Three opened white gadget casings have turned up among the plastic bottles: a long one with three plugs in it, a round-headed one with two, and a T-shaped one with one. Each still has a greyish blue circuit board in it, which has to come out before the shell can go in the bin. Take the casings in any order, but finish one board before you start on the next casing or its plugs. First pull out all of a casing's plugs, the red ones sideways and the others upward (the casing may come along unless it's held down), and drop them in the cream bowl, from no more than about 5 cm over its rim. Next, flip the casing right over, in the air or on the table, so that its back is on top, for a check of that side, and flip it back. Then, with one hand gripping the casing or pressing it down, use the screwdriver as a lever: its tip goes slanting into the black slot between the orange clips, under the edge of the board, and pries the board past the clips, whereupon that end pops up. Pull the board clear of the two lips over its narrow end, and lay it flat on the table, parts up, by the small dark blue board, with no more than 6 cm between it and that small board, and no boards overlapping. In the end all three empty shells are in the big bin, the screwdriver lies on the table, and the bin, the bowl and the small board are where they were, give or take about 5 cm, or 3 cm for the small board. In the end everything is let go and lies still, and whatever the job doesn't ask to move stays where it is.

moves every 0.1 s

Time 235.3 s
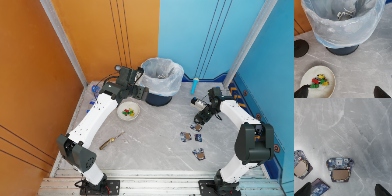C551 R581699374477595523571500570083 L493643384533568566589501455086

hold
hold
hold
hold
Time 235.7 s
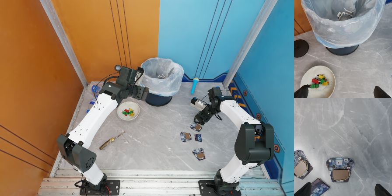C551 R581699374477595523571500570083 L493643384533568566589501455086

hold
hold
hold
hold
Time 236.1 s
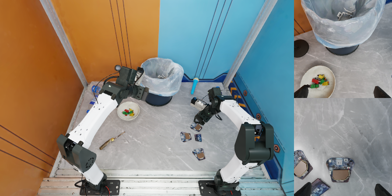C551 R581699374477595523571500570083 L493643384533568566589501455086

done
